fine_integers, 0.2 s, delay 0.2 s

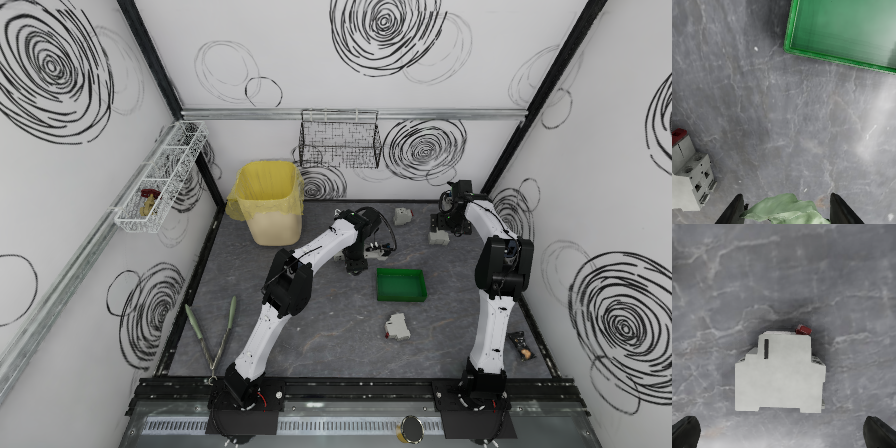R 523 -346 83, 34 -2 -94, -8 -100 0, 93. L 365 -1 80, 6 -6 -100, -99 -14 -5, 47. Camera -130 64 888, 65 0 -76, 0 -100 0
52347,-34603,8304,30810,-1221,5417,9303,36546,-106,7993,23671,-20532,1276,4663

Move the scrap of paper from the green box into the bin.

52335,-34602,8302,30828,-1220,5409,9322,38517,3016,18368,25669,-17210,4698,4328
